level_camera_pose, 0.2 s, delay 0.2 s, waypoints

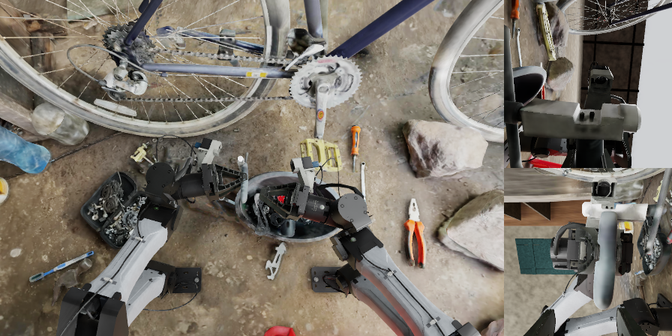R 35 648 147, -96 -2 27, -1 100 1, 48. L -18 666 190, 99 2 16, 1 -100 6, 18. Camera 910, 1 95 31, 100 -1 0
R509662287404498527499600501048 L495667297599502516501400506018

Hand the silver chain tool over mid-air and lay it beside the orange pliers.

R507666287403501525501600498049 L495666297598501517500400503000
